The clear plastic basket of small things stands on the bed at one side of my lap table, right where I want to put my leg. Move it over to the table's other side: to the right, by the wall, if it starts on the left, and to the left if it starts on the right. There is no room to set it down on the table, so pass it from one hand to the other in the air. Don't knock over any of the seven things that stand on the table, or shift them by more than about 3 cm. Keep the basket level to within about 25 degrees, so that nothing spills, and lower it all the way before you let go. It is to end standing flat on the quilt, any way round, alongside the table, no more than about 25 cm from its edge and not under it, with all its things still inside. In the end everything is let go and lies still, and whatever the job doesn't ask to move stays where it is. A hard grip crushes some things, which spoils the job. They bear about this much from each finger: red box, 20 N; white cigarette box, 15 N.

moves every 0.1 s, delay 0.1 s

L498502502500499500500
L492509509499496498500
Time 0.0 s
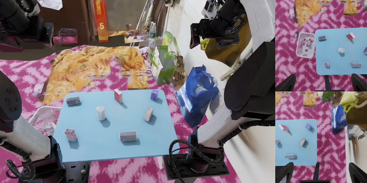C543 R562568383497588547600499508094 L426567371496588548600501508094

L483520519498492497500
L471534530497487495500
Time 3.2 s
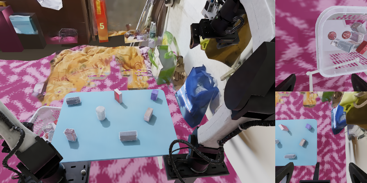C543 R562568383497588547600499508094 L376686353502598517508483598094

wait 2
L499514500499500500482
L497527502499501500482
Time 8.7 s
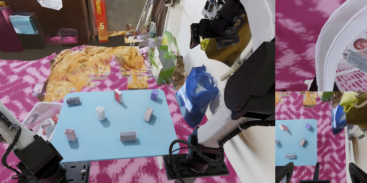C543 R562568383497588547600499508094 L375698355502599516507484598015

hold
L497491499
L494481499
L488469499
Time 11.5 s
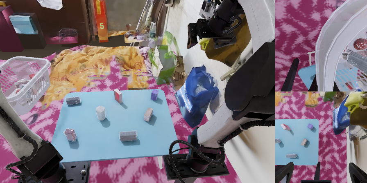C543 R559568383495589546599500510094 L371620359503599516513484598015

R490511491491503502500 L535472521500518500490
R490512491491503502500 L535477520500519501490
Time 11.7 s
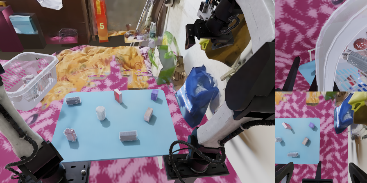C543 R557569382495590544599501510094 L377616363505599515521484597015

R489513490490503502500 L536481521501520501490
R489513489490503502500 L537485521502520502490
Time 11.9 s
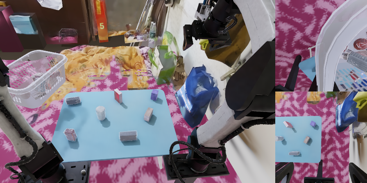C543 R555570382494591542599502510094 L383614366507599514530485594015

R489514489489503502500 L535487519502519502490
R488515488488503502500 L537490517501519501490
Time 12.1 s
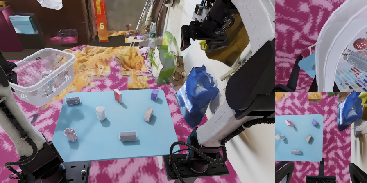C543 R553571381493592540599503511094 L389612370508599514539484591015

R486517488487503502500 L541495513500520500490
R486516487488503502500 L539498509499519500490
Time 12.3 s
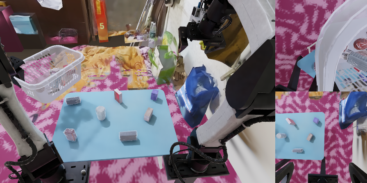C543 R551572380492593536599505510094 L394611373508599514547484587015

R486516486487504502491 L541498507499520499490
R485517485486504502491 L542497506500520500490
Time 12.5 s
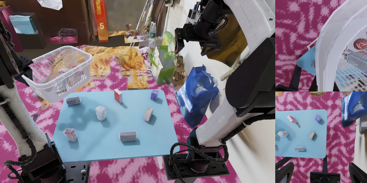C543 R548574379490594533599507510092 L401611375510599513556484582015

R486517486486504502495 L539497505500519500490
R485517485486504502500 L541497503500520500490
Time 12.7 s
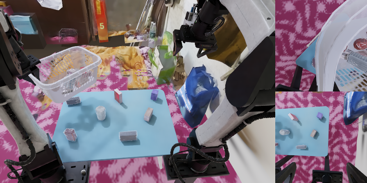C543 R546575378489595529599508510086 L408611377511599512563484576015

R485517484486504502500 L541497503500520500490
R486516484487503502500 L537498501500518500490
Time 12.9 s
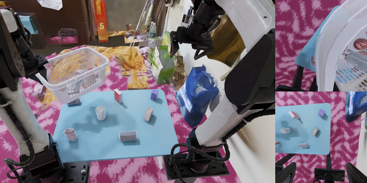C543 R543577377489596525599509509086 L414611378512599511570484569015

R486516485487503502492 L539498498500519500490
R486515485486503503492 L541498496500520500490
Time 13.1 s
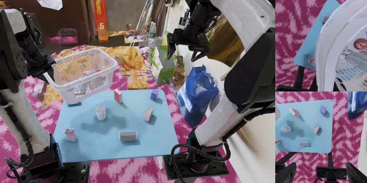C543 R542578377489597523599510508086 L419611379512599510575484564015

R486514485487503503500 L536498496500519500490
R486514485487502503500 L538498494500520500490
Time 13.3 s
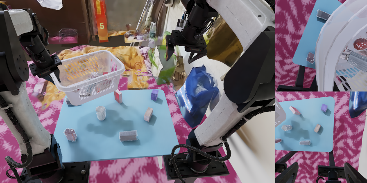C543 R539579376488597519599511507079 L427611378514599509582484555015

R485513483487502503500 L539499492499520499490
R487512484487502503500 L535499491499518500490
